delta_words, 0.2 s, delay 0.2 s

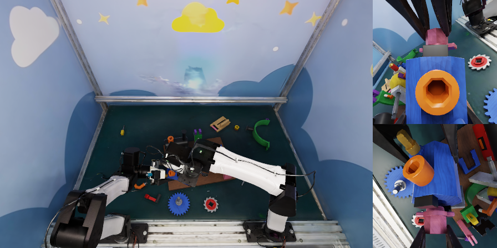R 19 677 303, -10 97 23, 36 -19 91, 23. L -51 739 341, 98 18 8, -2 51 -86, 57. Camera 879, 1 77 64, 100 -2 0

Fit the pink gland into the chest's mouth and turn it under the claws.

R left 4 up 1 away 3 tipleft 1 close 12 L right 0 close 13
